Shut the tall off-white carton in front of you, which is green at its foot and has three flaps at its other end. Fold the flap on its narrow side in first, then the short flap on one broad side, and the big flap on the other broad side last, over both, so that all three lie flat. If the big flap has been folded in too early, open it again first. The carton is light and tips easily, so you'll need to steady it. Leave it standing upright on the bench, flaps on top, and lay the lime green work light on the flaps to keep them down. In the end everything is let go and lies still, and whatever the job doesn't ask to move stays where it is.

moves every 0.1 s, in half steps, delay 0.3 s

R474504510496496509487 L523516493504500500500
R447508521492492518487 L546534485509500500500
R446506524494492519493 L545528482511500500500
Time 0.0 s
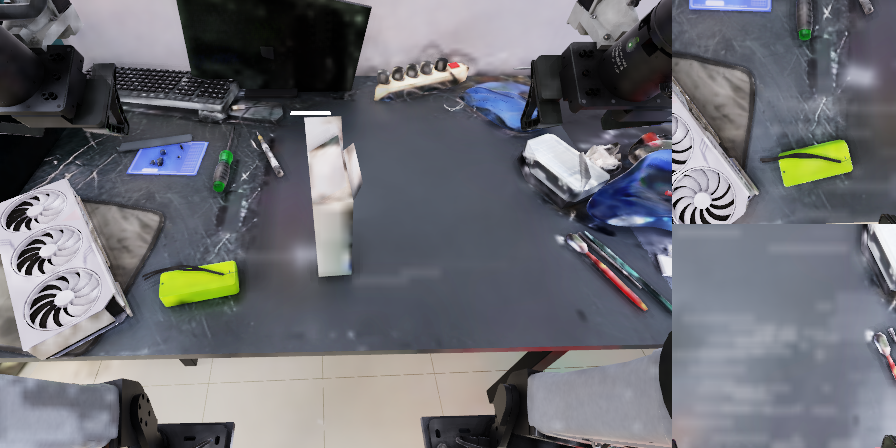C550 R568565340501588547600498500092 L431563338501589545600499500092

R439500526496494524483 L548522480515494500500
R431494524496494529483 L552528486519490502500
R422494525495494533492 L558538482517490501500
R417500525494494534483 L556540481517486501500
R415500524493494536483 L553540484520482500500
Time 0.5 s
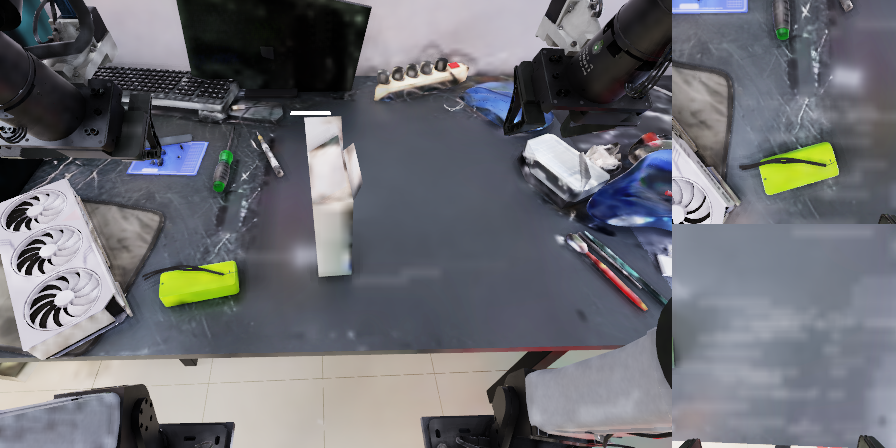C550 R561569343493592539600506504067 L440570335503586550600499495092

R417498525493492536492 L548538484520482500500
R414498526493492536483 L546538485522480501500
R412496527492492538483 L547536488523478501500
R414494528495492537492 L543534491522478501500
R416494527493494536483 L540536493522476501500
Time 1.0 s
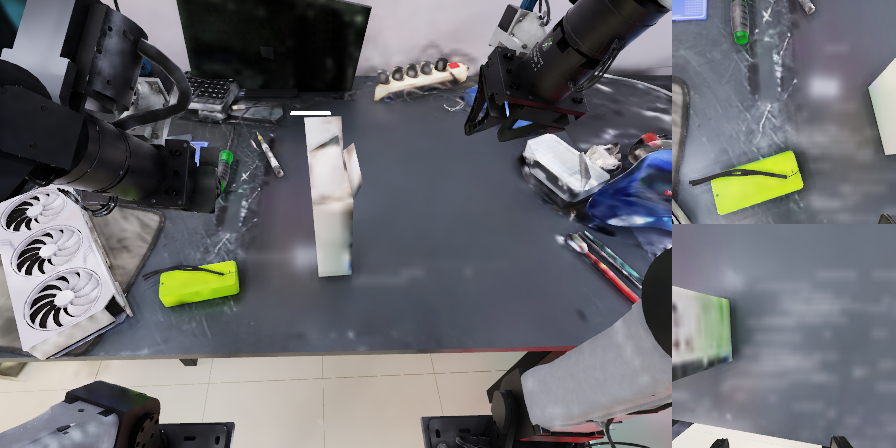C550 R547573347475592530597525506042 L456580331504580560600501493092

R418496523491492535483 L539536495523476501500
R416498522490492537492 L544540495524478504500
R437492520495494531500 L523524501521478502500
R437498514494494530486 L526522500522478501500
R432510510488494532486 L536524498527482499500
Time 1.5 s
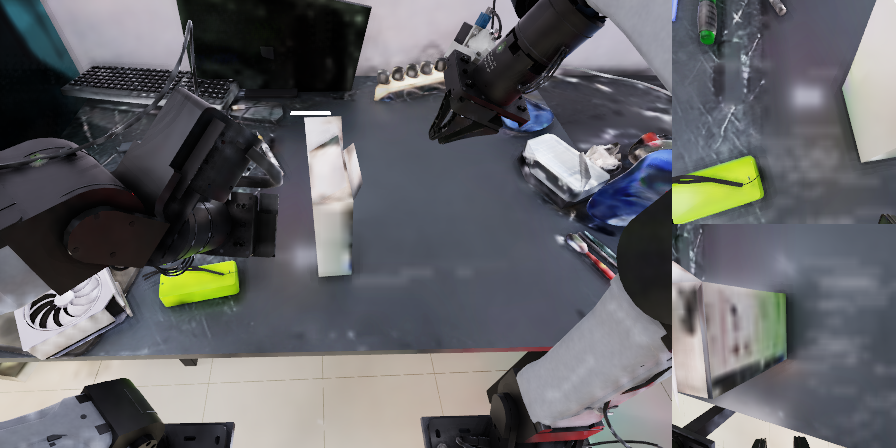C550 R534578351457588519590543507014 L470590327502573568600503494092

R427522507483492534500 L548528495529484499500
R424530504482492536500 L546534494529484499500
R425526507486492537500 L550532496533482499500
R426518505488492536500 L547528497532484497500
R445508500490494528500 L546532505534484497500
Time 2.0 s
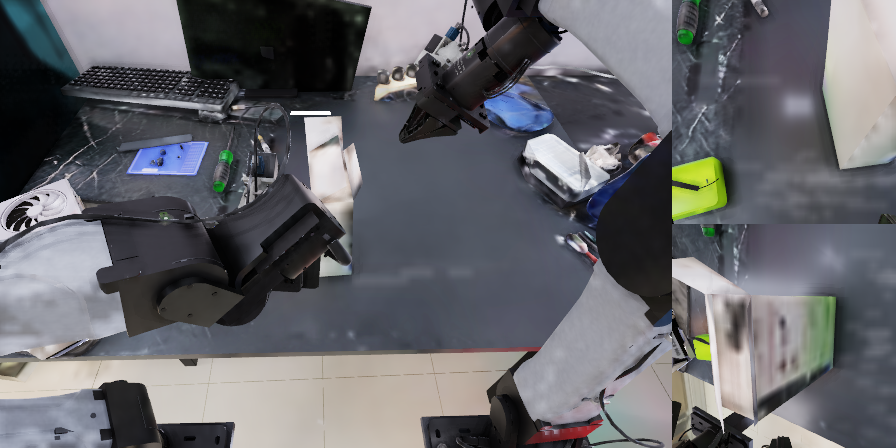C550 R523581354443581513582557506000 L481599324497566575600507498092

R465500496491496520500 L543532512535486495500
R478494495496498514500 L536534512531488498500
R482494496498498510500 L518520508523490501500
R485494495499496508500 L512510518522490499500
R485494495499496508500 L511506524522492494500
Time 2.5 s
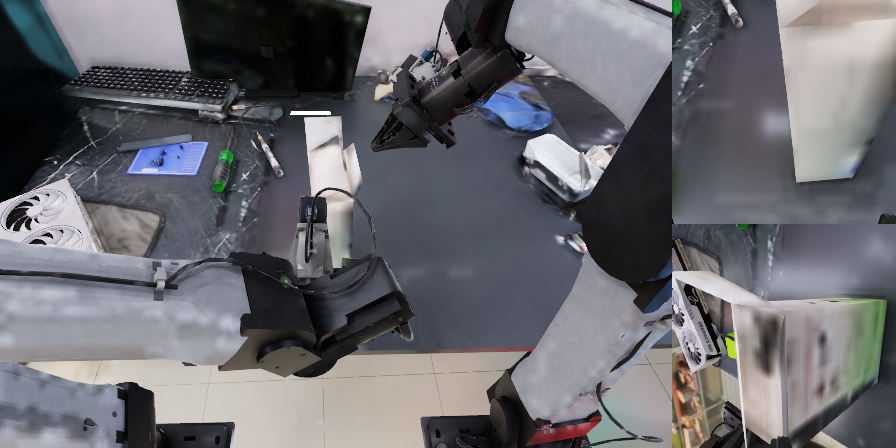C550 R515585355432573508574567504000 L493608323495554584600506502092

R488494497499496506500 L508510527518494499500
R492496499 L499512523515494506500
R496500500 L494508524512494507500
L491506520511494509500
L491506520511494509500
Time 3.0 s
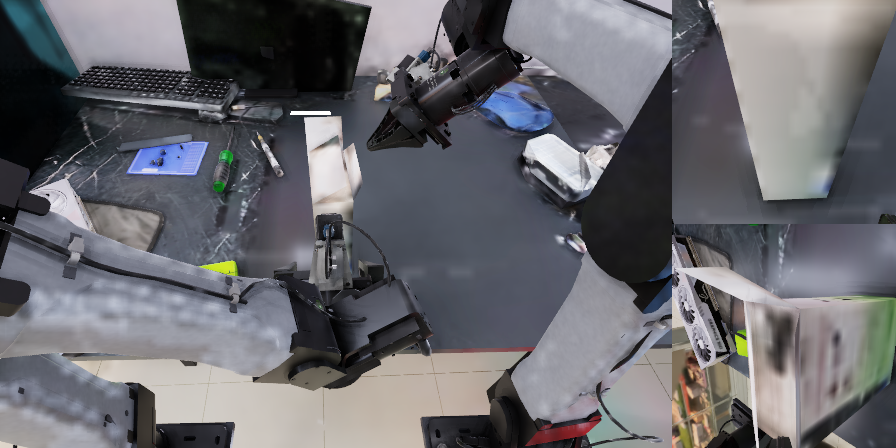C550 R514584355430571507571570504000 L499614326495545589600500506092

L494506519510494507500
L491506520510494507500
L490504518509494508500
L488502512507494509500
L486498507505494509500
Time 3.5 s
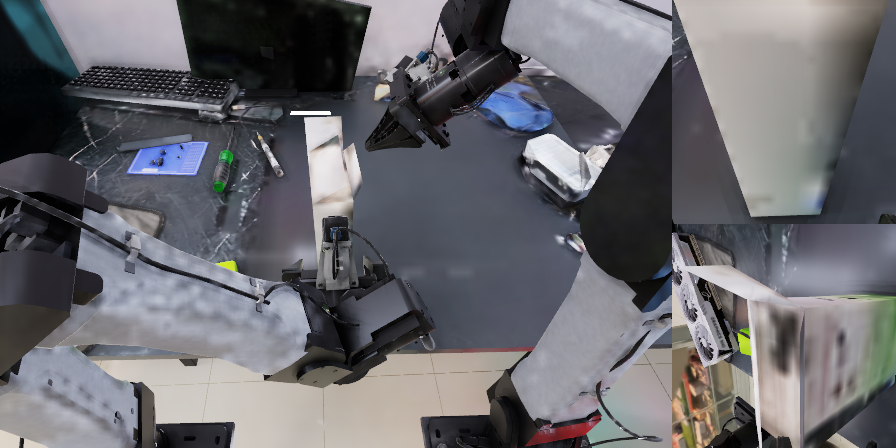C550 R513584355429570506570571504000 L501616329495541591600499506092

L488494508507494505500
L488494508507494505500
L488494508507494505500
L491496507506496502500
L496496505
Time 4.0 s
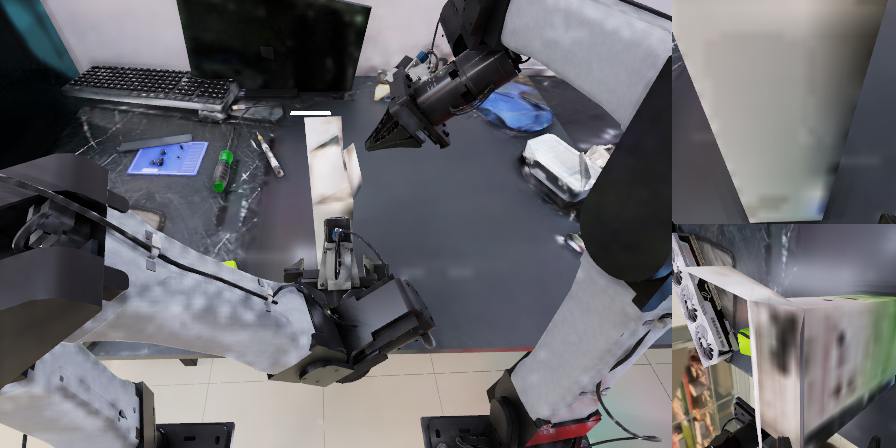C550 R513584355429570506570571504000 L501617330494540592600501507092

L497500501
hold
hold
hold
hold
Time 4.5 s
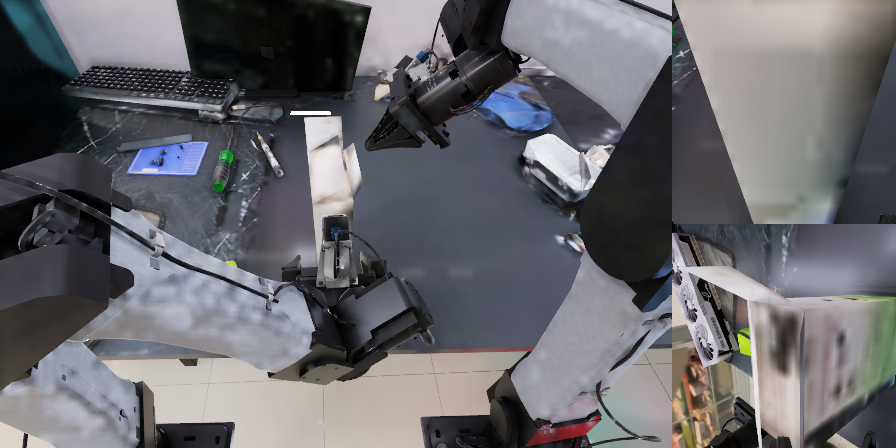C550 R513584355429570506570571505000 L500616331491537592600502509092

hold
R494504499 L499502523508500501500
R488510502 L498504545519500502500
R484516497 L488508562525500513492
R483522493494504499500 L483514565527500529492
R486524492492504499500 L483516539513502536478
R486520492492506499500 L487520514499504541481
R485518494494506499500 L499506502496506524475
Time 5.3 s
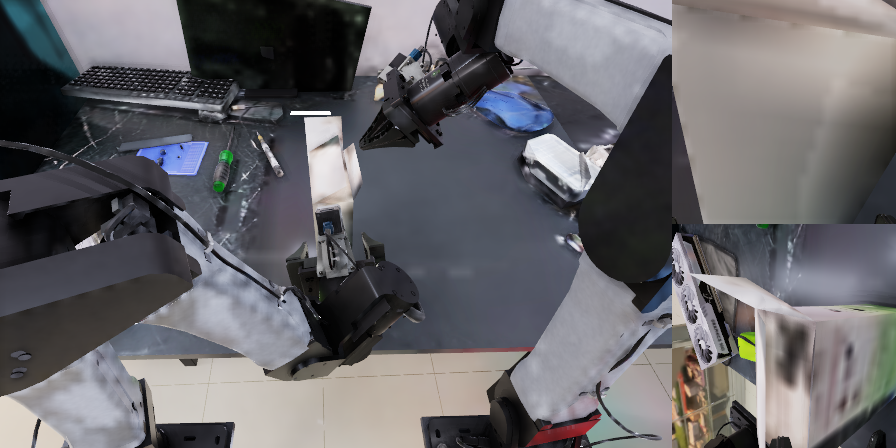C550 R510585356428569507570571509000 L501615339493523597598486511087

R486518492492506499500 L504500502498504510483
R487516490492506499500 L504508502498502506492
R488514493494506498500 L504516502498502504493
R488516493494506498500 L504516502498502504493
R488516493494506498500 L504516502498502504493
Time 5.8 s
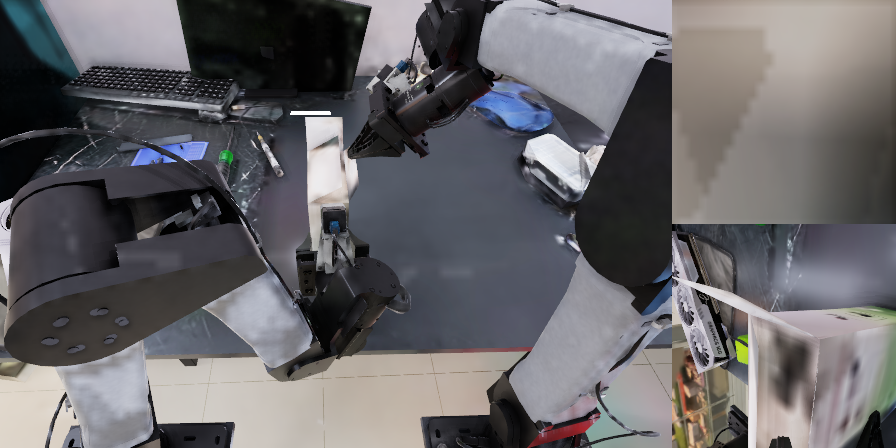C550 R507589356428570507570571508000 L499617343490518598600500510058

R488514493494506499500 L504516500496504505490
R488514493494504499500 L504516500496504505490
R484492497497504501500 L504516500497504503490
R481470505502504501500 L504516500496504505490
R474460504502506501500 L504516500494504504490
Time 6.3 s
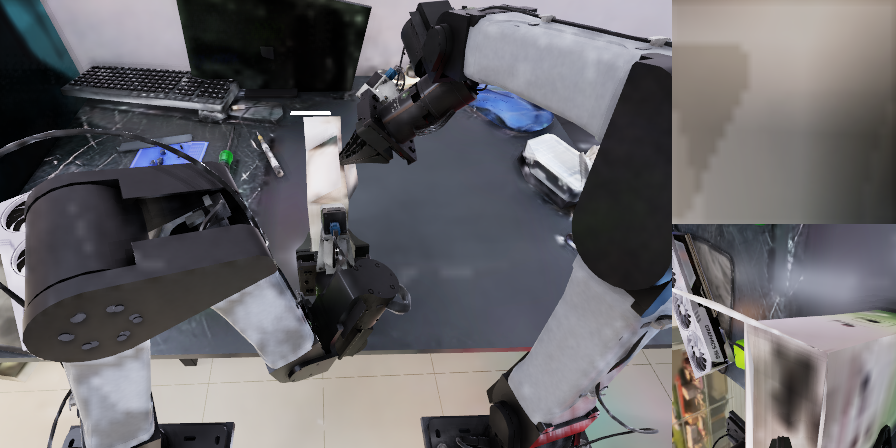C550 R503592356429570507570571508000 L499617343489517598599500511058

R471450507504506502500 L504516500495504502490
R462456501501506503500 L504514500495504502490
R459460499499506502500 L504512500497504503490
R452468499497506501500 L503512499
R447474501499506502500 L503512499
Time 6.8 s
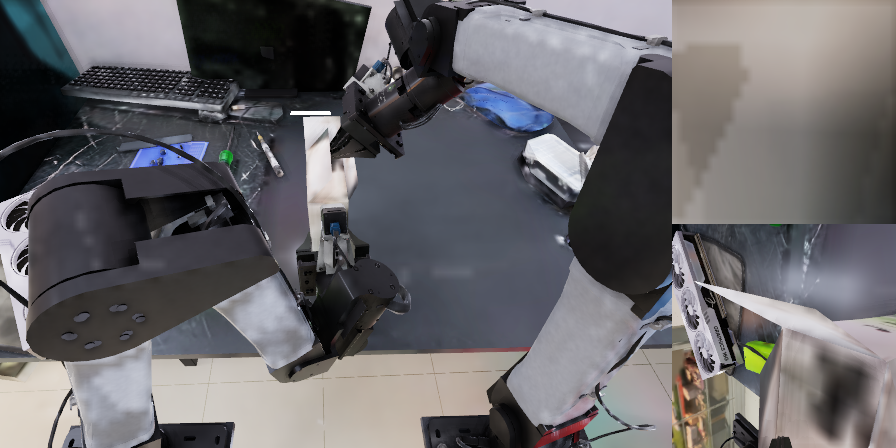C550 R498589356428569508570571510000 L499617343489517598599500511058

R476478511497510501500 L503514499497504503490
R505478519496512500500 L503514499497504503490
R544470534498512499500 L503514499496504505490
R566466540500510500500 L503514499494504504490
R579464545504508502500 L503514499495504502490
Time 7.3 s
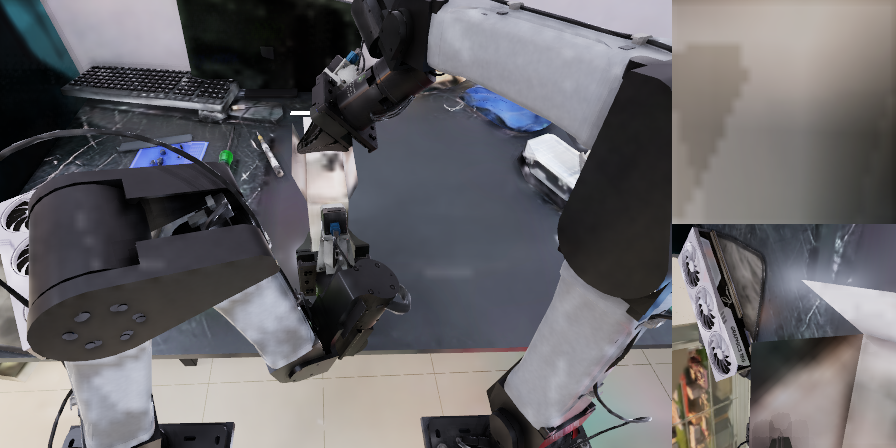C550 R489585354428569507569571510000 L499617343489517598599500511058

R573470552506502502500 L503512499
R565478557506498502500 L503512499
R563486565507496503500 L503512499
R546488549507496503500 L503512499
R531492555509496504500 L503512499
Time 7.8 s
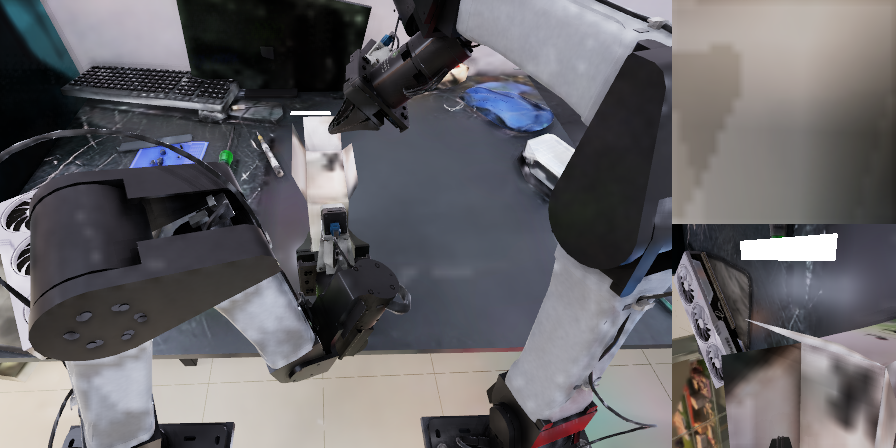C550 R501581362430571509571570503000 L499617343489516598599500511058

R520496565507496505500 L503512499
R516502574505498504500 L503512499
R497514573503498503500 L503512499
R476514559 L503512499
R467508545502498505500 L503512499
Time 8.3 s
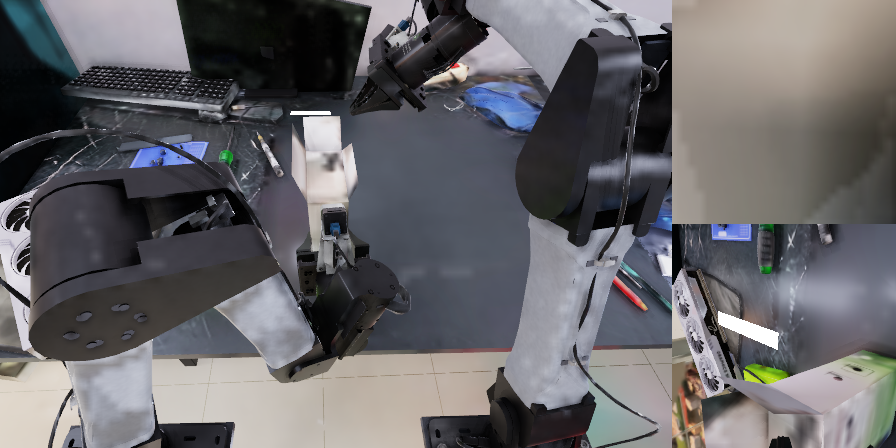C550 R508582374430571509571570506000 L499617343489516598599500511058

R463510519498498504500 L503512499
R463512504 L503512499
R469512497495502502500 L503512499
R477518492488504502500 L503512499
R484518491488506502500 L503512499
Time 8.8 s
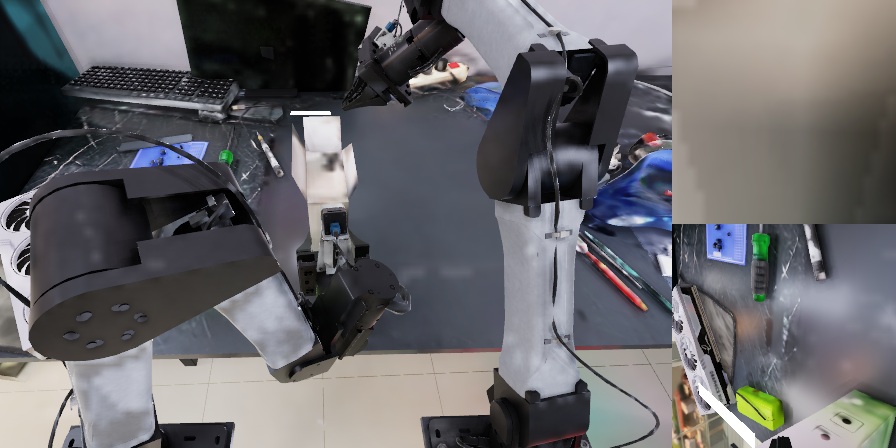C550 R505588385430571509571570508000 L499617343489516598599500511058

R488518493489506500500 L503512499
R489516491489504500500 L503512499
R489510491491504500500 L503512499
R488514493492504499500 L503512499
R491514492492504499500 L503512499
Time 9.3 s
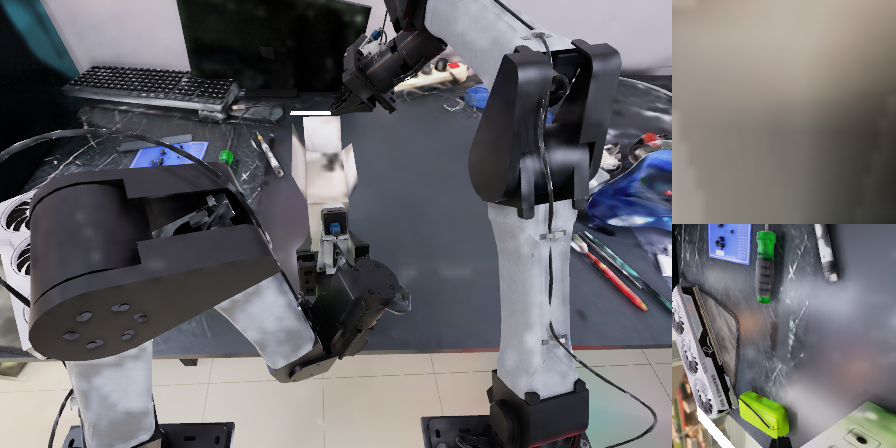C550 R499591385429570508570571509000 L499617343489516598599500511058

R496508494494504499500 L503512499
R500506496494504499500 L503512499
R503502497494506499500 L503512499
R503502497494506499500 L503512499
R503502497494504499500 L503512499
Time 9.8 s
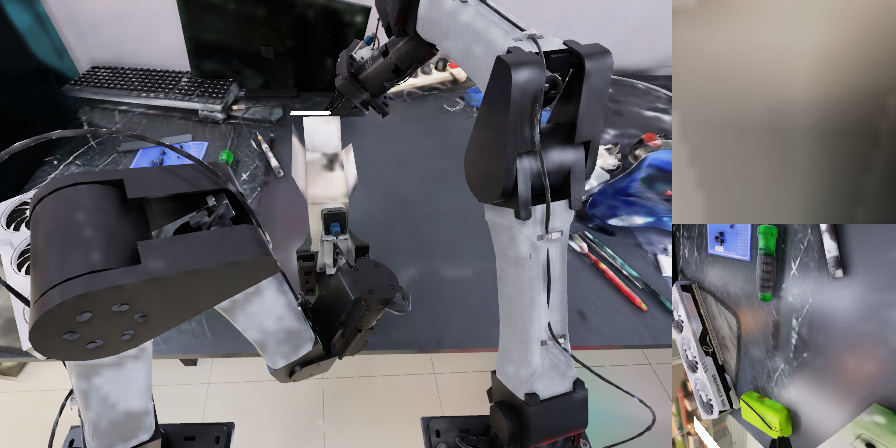C550 R497592384429570506570571508000 L499617343489516598599500511058

R503500497 L503512499
R503500497 L503512499
L503512499
L503512499
L503512499
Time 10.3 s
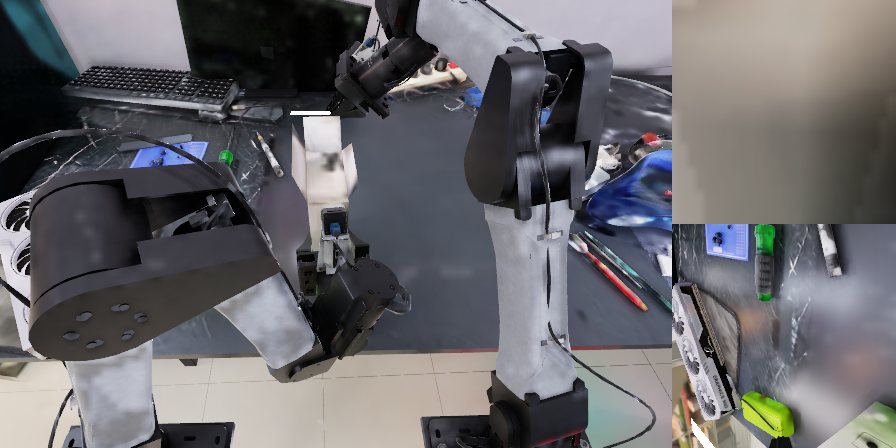C550 R497593384429570506570571506000 L499617343489516598599500511058

L503512499
L503512499
L503512499
R501492478 L503512499
R501484459 L503512499
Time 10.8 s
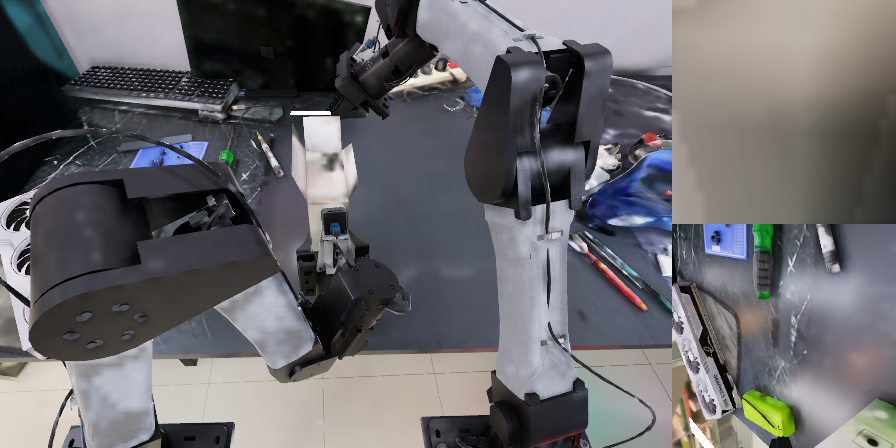C550 R497593384429570506571571505000 L499617343489516598599500511058

R500468441 L503512499
R495438432510500502500 L503512499
R488436423514500504500 L503512499
R484450417511498505500 L503512499
R487482416506498502500 L503512499
R490506422 L503512499
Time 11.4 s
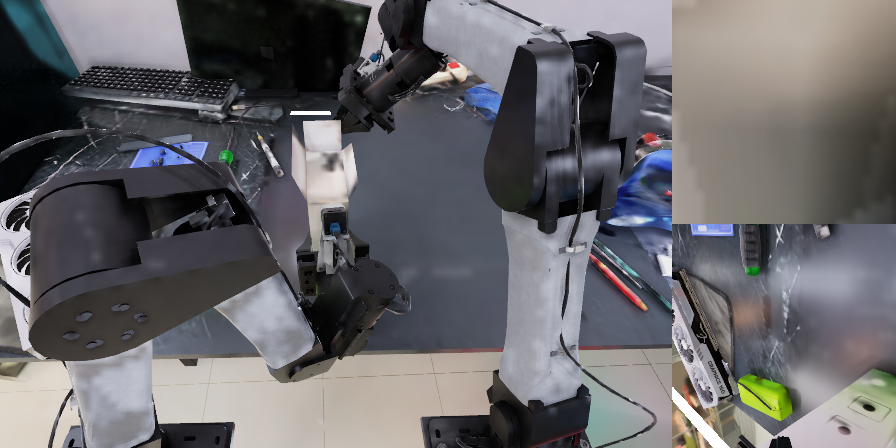C550 R498593374430572504572570501000 L499617343489516598599500511058

R492522442 L503512499
R494524458 L503512499497504503490
R494516478 L503512499
R496510485 L503512499497504503490
R497508488 L503512499497504503490
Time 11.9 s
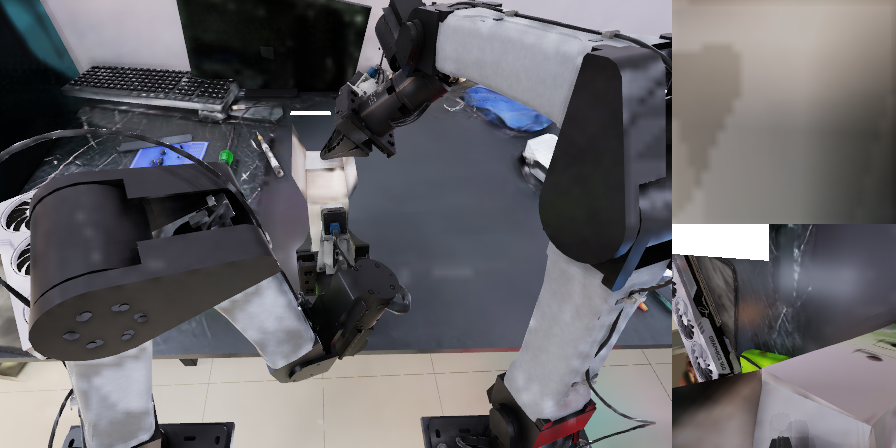C550 R497594359430571505571570504000 L499617343489516598599500511058

R496508489 L503512499497504503490
R500474496504500500500 L503514499497504503490
R501440503508500501500 L503514499496504505490
R525420502508502501500 L503514499496504505490
R545402511514502502500 L503514499497504503490
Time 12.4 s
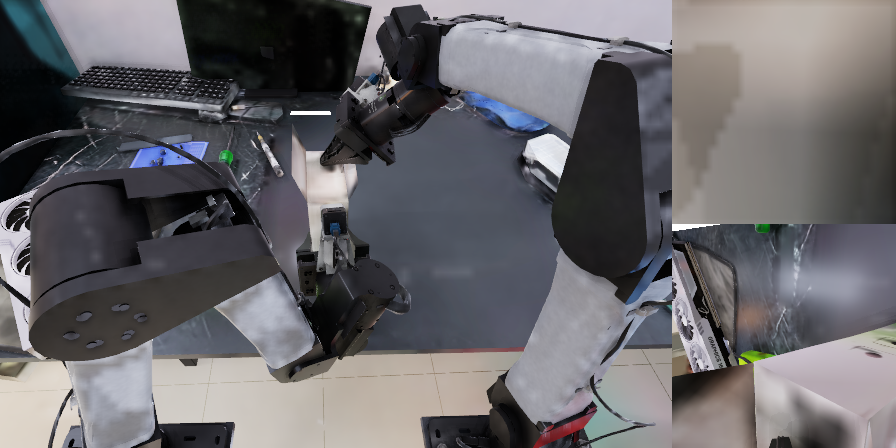C550 R497595359429570507570571505000 L499617343489516598599500511058

R566432505514502504500 L503512499497504503490
R576460500515498505500 L503514499496504505490
R568480490511494505500 L503514499496504505490
R549502487511492505500 L503514499497504503490
R533514488511492505500 L503512499497504503490
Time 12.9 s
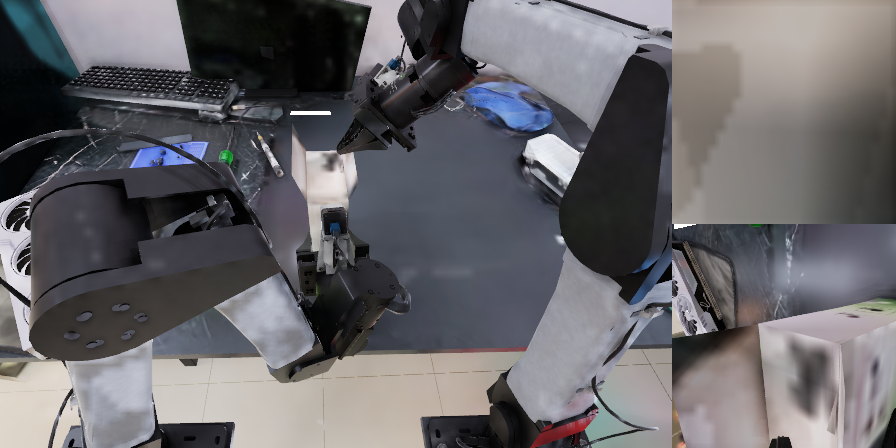C550 R505587357431572506572569499000 L499617343489516598599500511058

R524516491511492505500 L503514499494504504490
R515502496513494506500 L503514499495504502490
R502496496515494506500 L503512499
R490494498515494506500 L503512499497504503490
R486494496510494507500 L503512499497504503490
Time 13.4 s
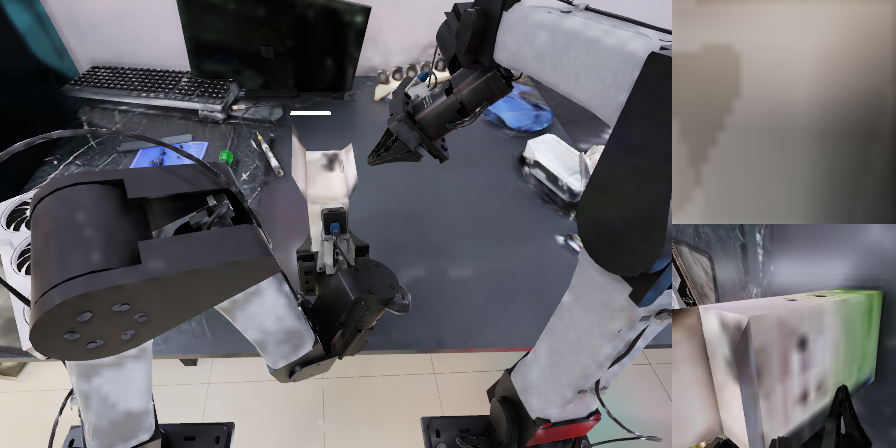C550 R515592355431573504573569498000 L499617343489516598599500511058

R487494494508494506500 L503512499497504503490
R485496495508494506500 L503512499497504503490
R481496494508494506500 L503512499497504503490
R480496491507494505500 L503514499497504503490
R482490492507494505500 L503514499496504505490
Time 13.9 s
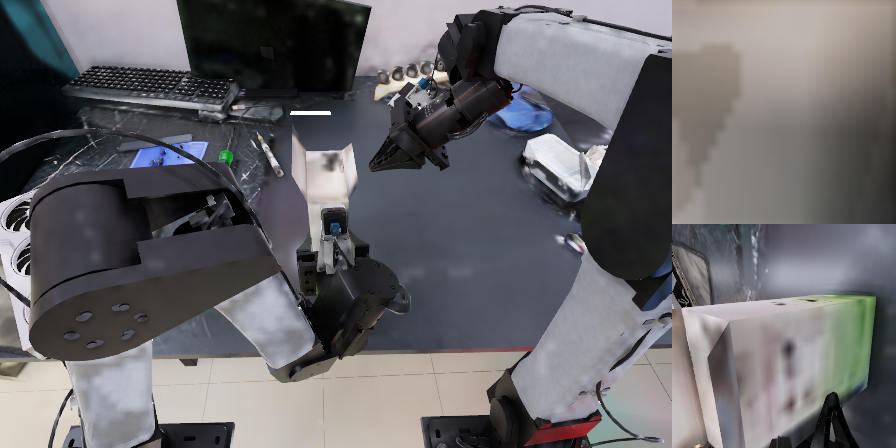C550 R515595355431572506572569500000 L499617343489516598599500511058

R487486494507496505500 L503514499496504505490
R490484498507496505500 L503514499497504503490
R491484496507496505500 L503512499497504503490
R491484496507496505500 L503514499496504505490
R491484496507496505500 L503514499495504502490
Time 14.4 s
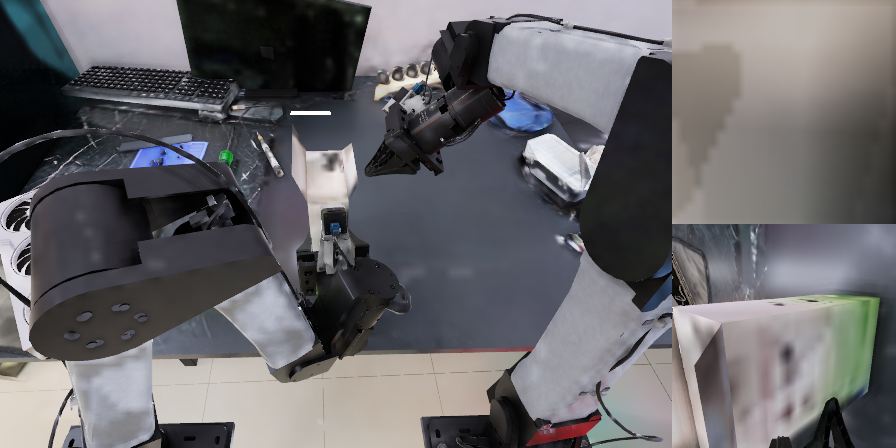C550 R514597355431572505572569502000 L499617343489516598599500511058

R491484496507498505500 L503512499497504503490
R493488497505498504500 L503512499
R496494498 L503512499497504503490
L503514499496504505490
L503514499495504502490
L503512499497504503490
L503512499
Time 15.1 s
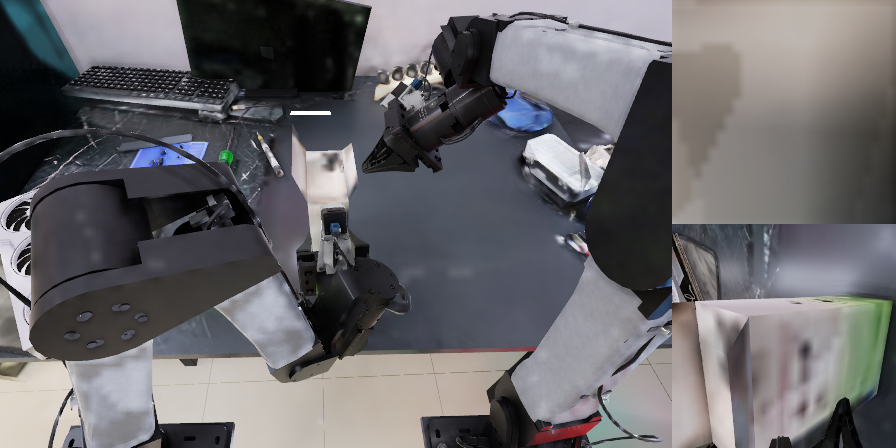C550 R512594354429570506570571505000 L499617343489516598599500511058

R486490507503500499500 L503512499497504503490
R471476511506500501500 L503514499496504505490
R462466512506500501500 L503514499495504502490
R465458515506504501500 L503512499497504503490
R468460519506506501500 L503512499
R467466516506506501500 L503512499497504503490
R473488508501506498500 L503514499496504505490
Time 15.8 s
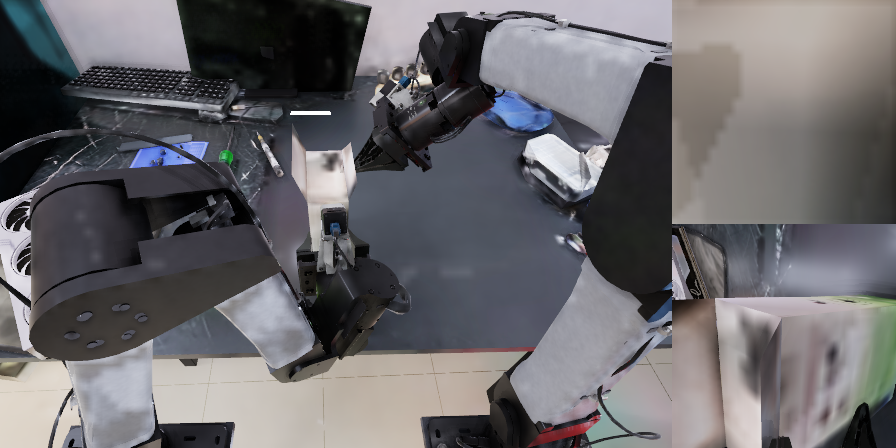C550 R508593353428570505570571507000 L499617343489516598599500511058

R480506500495506496500 L503514499496504505490
R487514499493506495500 L503512499497504503490
R492524499495506496500 L503512499497504503490
R494530499495506496500 L503514499496504505490
R498526499495504496500 L503514499496504505490
